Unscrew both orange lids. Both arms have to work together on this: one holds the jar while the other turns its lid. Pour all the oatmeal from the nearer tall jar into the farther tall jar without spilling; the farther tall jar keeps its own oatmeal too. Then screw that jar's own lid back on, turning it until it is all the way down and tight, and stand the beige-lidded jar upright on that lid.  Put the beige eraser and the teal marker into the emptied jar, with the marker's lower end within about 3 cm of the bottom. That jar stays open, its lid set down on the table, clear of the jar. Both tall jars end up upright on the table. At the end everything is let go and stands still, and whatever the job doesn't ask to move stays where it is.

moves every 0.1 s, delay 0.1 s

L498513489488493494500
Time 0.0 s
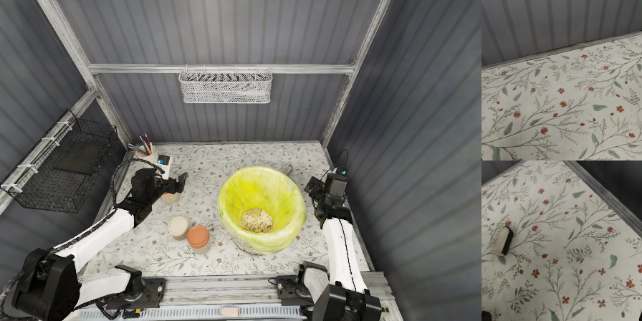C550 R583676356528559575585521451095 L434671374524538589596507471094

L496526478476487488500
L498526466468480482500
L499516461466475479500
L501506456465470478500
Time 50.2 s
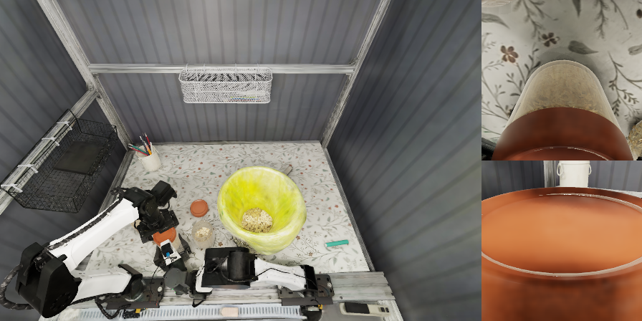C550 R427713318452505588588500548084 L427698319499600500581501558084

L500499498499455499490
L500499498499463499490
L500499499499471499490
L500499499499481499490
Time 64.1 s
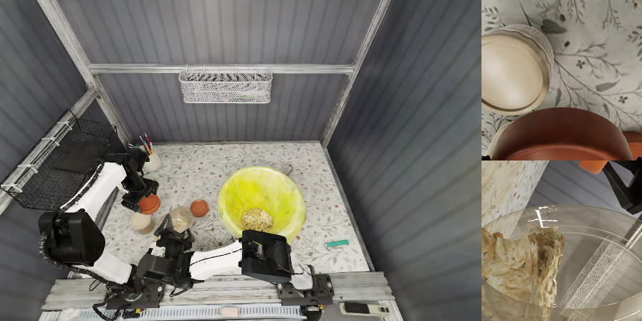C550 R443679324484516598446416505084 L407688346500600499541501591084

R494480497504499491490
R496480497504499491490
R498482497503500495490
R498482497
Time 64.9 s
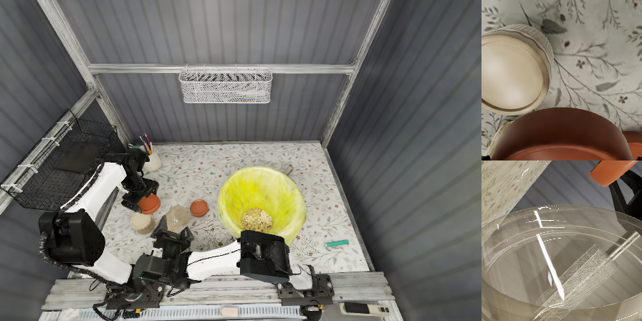C550 R442678324484516598431427501084 L407688346500600499541501591084

R499484498501501506490
R500485499501502506490
R501486500501502505490
R503490501501502504490
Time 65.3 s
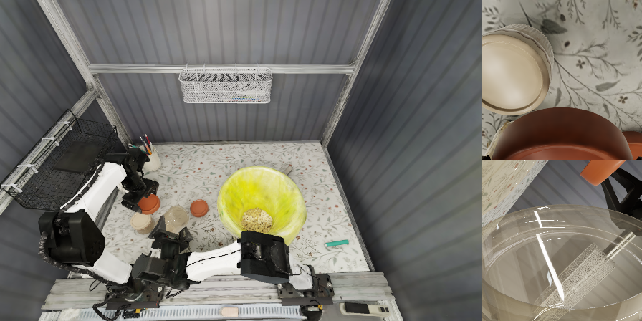C550 R441676323484515598433426500084 L407688346500600499541501591084

R503494501
R502495500
R502496500
R502496500
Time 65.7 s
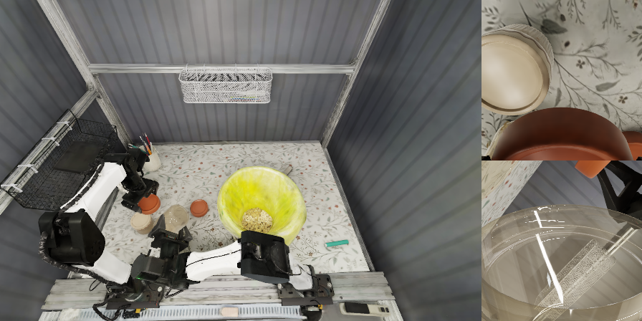C550 R441675324485514598434425501084 L407688346500600499541501591084

R501497500
R501497500
hold
hold
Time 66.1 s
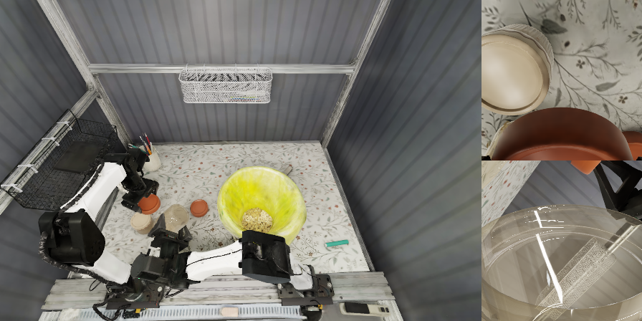C550 R441674324485514598435424501084 L407688346500600499541501591084

hold
R500502500
R500502500
R500502500
R500502500
R500502500
R500502500
R504503501498501513490
R507504502496502528490
R514507503494504540490
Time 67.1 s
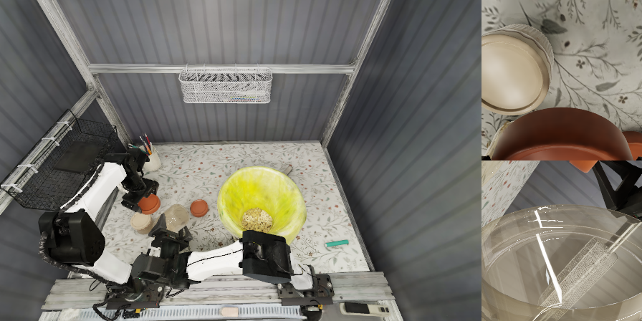C550 R442675324485513598439421502084 L407688346500600499541501591084

R516506504492505549490
R518506505491506554490
R518507505491506558490
R518510504491505559490
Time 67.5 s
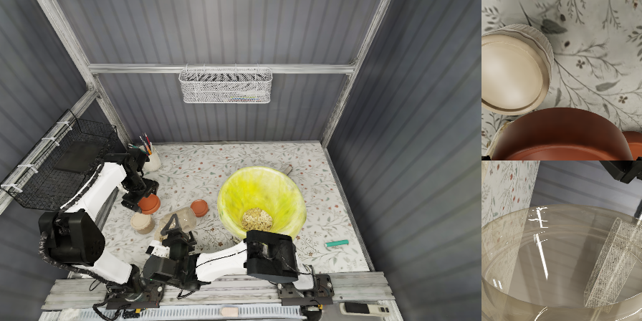C550 R448678323484513598476403509084 L407688346500600499541501591084

R518513504492505560490
R516515504492505560490
R513515504492505561490
R510516504492505562490
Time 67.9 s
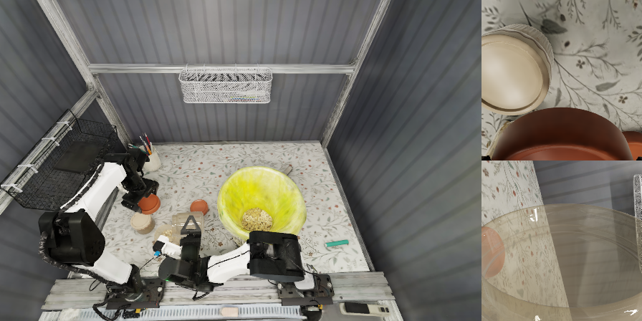C550 R455684324483512598527405516084 L407688346500600499541501591084

R507518504492505562490
R503523504492505562490
R501531503492505560490
R500541503493504555490
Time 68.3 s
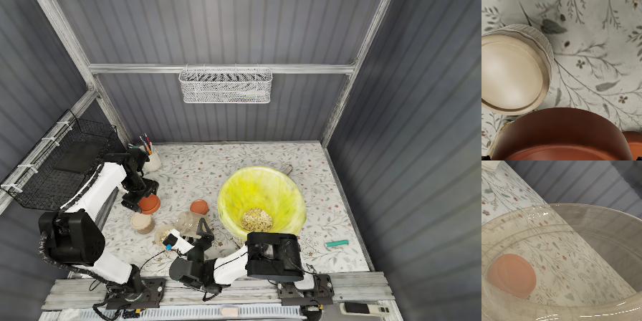C550 R458687324482509598575437519084 L407688346500600499541501591084

R501545502493504552490
R505545500494503544490
R509542499495502538490
R509536499496501527490
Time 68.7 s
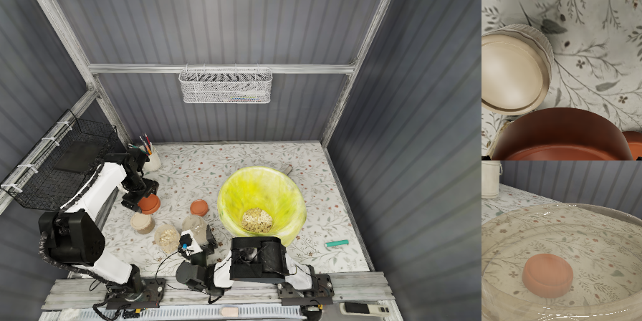C550 R459698324483507598596479518084 L407688346500600499541501591084

R508533500497501518490
R503527501498500511490
R501525501499499506490
R501527501
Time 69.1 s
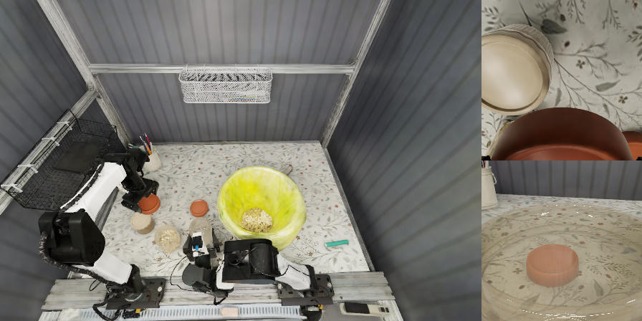C550 R461704324484505599599499516084 L407688346500600499541501591084

R501528500499499498490
R501524500499499497490
R500519501499499497490
R500517501500498496490
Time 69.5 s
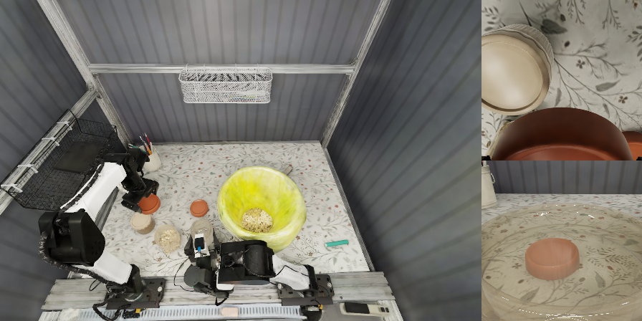C550 R462707324485505599599502515084 L407688346500600499541501591084

R500517500500498495490
R500517500500498495490
R500517500500498494490
R499515500500498495490
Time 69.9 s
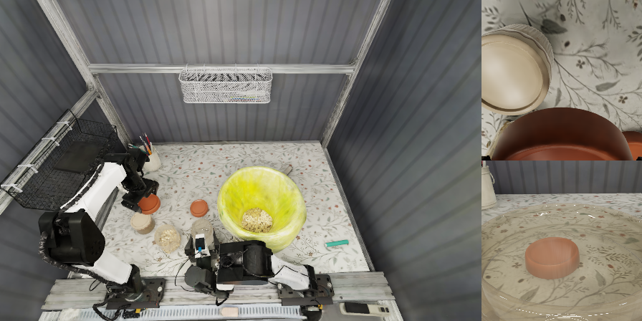C550 R462709324485505599599502515084 L407688346500600499541501591084

R498509501499498497490
R497503501
R497501500
R497501499
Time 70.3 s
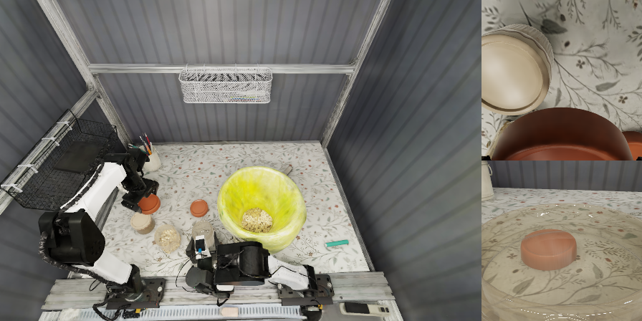C550 R463711324485505599599499515084 L407688346500600499541501591084

R497501499
R498501500
R498501500500499499514
R498501500500499499510
R498501500500499499509
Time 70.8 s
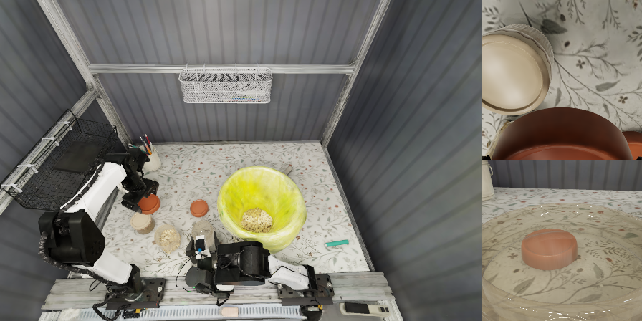C550 R462712324484506598599500517089 L407688346500600499541501591084

hold
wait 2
R500495496500500501500
R499490492500498501500
R501490485499495501500
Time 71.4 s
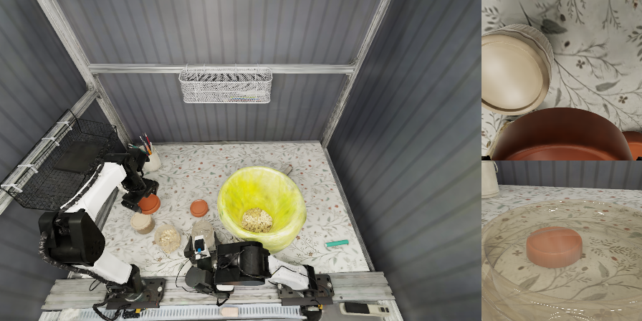C550 R461712323482506598598499518093 L407688346500600499541501591084

R503490477499491502500
R509493469498488502500
R513496466498486502500
R516497467498487501500
